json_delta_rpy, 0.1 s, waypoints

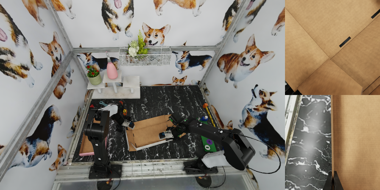R 171 -108 58, -10 44 -89, 97 23 1, 3. L 282 177 19, -23 -45 -86, -87 49 -2, 91. Camera -121 78 895, 65 -3 -76, -4 -100 0

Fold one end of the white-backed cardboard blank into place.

{"right": {"position": {"x": -1.8, "y": -20.1, "z": -13.7}, "rotation": {"roll": -6.2, "pitch": -0.4, "yaw": -1.2}, "grip": 0.00}, "left": {"position": {"x": -33.9, "y": -10.5, "z": 21.4}, "rotation": {"roll": -2.7, "pitch": -6.1, "yaw": -2.3}, "grip": 1.00}}
